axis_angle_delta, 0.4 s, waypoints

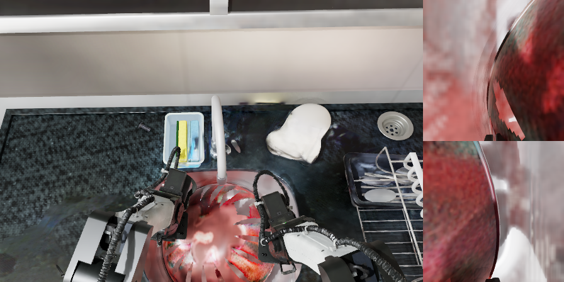R 302 -138 -50, 12 -5 -99, -11 -99 3, 0. L 365 141 -78, 8 12 -99, -5 -99 -13, 3. Camera 77 19 912, 49 0 -87, -2 -100 -1

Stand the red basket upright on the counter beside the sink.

right position: 0.0 0.0 0.0; rotation: 0.82 -0.40 0.41 0.2
left position: -0.7 -0.7 -1.5; rotation: -0.32 0.39 0.86 1.1; gripper: 0.3
